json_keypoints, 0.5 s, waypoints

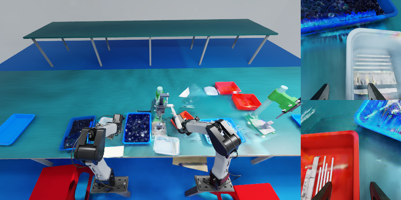R 367 -243 40, 49 -53 -69, -82 -55 -16, 56. L 324 401 50, 26 67 -69, 96 -22 15, 55. Camera -107 59 876, 68 0 -74, -1 -100 -1
{"right": {"points": [307.6, -179.5, 123.1, 398.0, -222.0, 46.4, 335.9, -263.8, 34.0]}, "left": {"points": [292.6, 320.3, 132.9, 360.5, 392.7, 55.7, 287.8, 409.4, 44.3]}}

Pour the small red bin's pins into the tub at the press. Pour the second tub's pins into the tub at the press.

{"right": {"points": [307.2, -179.7, 122.9, 379.7, -234.2, 42.6, 352.8, -252.4, 37.4]}, "left": {"points": [292.3, 320.4, 132.9, 339.9, 397.6, 52.6, 307.9, 404.9, 47.5]}}
